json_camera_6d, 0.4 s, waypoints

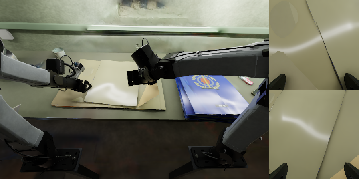R 16 -53 593, -30 4 95, 94 -12 31, 92. L -303 -30 695, 28 3 96, 92 27 -28, 92. Camera 536, 1 -66 -75
{"right": {"position": [0.016, -0.053, 0.593], "rotation": [-0.130, -0.991, 0.005, 0.944, -0.123, 0.306], "gripper": 0.092}, "left": {"position": [-0.303, -0.030, 0.695], "rotation": [0.262, -0.964, -0.051, 0.922, 0.266, -0.280], "gripper": 0.092}}

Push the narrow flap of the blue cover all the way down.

{"right": {"position": [0.006, -0.037, 0.643], "rotation": [-0.120, -0.992, -0.026, 0.954, -0.122, 0.274], "gripper": 0.092}, "left": {"position": [-0.304, -0.019, 0.700], "rotation": [0.259, -0.966, -0.027, 0.927, 0.256, -0.276], "gripper": 0.092}}
